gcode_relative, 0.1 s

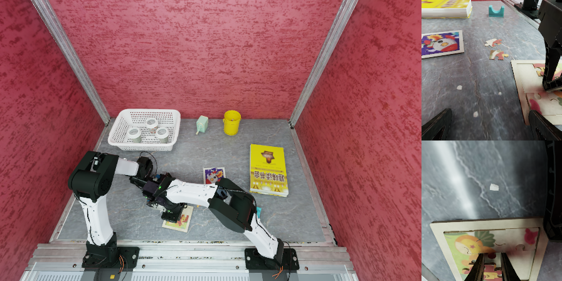R 156 75 16, -2 -1 -100, 97 -24 -1, 18. L 259 104 15, -19 -90 -40, -98 21 0, 93. Camera -118 -66 866, 63 0 -78, 1 -100 1

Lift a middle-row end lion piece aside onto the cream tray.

T1 G91 G1 X0.0 Y0.0 Z0.0 A-0.2 B-0.1 C0.0 S12.7
T2 G91 G1 X0.0 Y0.0 Z0.0 A0.0 B0.0 C0.0 S93.1
